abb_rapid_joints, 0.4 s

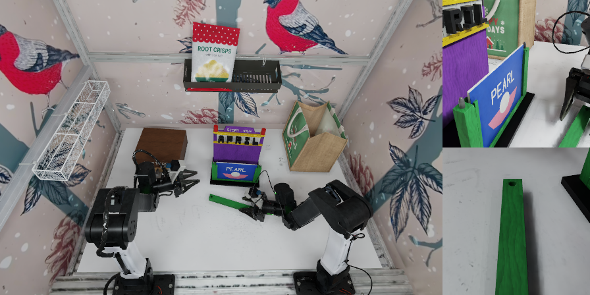R joints 25 108 26 50 -40 -23, 287 -51 31, 31 86 -41, 94 -34 0, 48. L joints -1 100 34 50 72 14, 344 144 156, 30 -95 -10, -95 -31 3, 35. Camera -128 72 919, 63 -3 -78, -2 -100 2
T_ROB_R: MoveAbsJ [25.1,108.1,26.1,49.7,-40.2,-23.2], vmax, fine, tool0;
T_ROB_R: g_MoveTo 48.5;
T_ROB_L: MoveAbsJ [-1.0,99.6,34.1,49.6,71.6,13.7], vmax, fine, tool0;
T_ROB_L: g_MoveTo 34.6;

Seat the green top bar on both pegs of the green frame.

T_ROB_R: MoveAbsJ [24.8,112.2,25.3,53.2,-40.5,-24.3], vmax, fine, tool0;
T_ROB_R: g_MoveTo 49.6;
T_ROB_L: g_MoveTo 35.0;
